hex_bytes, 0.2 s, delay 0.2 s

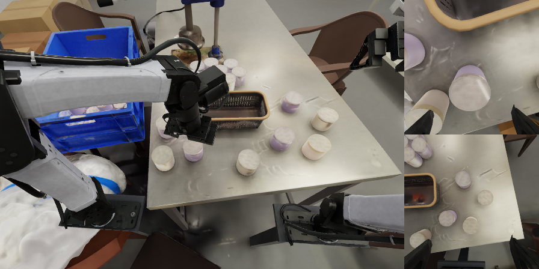R 365 250 332, 2 88 47, 100 1 -6, 92. L -41 460 291, 4 99 13, 96 0 -27, 91. Camera 562, -2 83 55, 100 3 0

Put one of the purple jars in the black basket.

8008008008008008000008028047FD808800805000
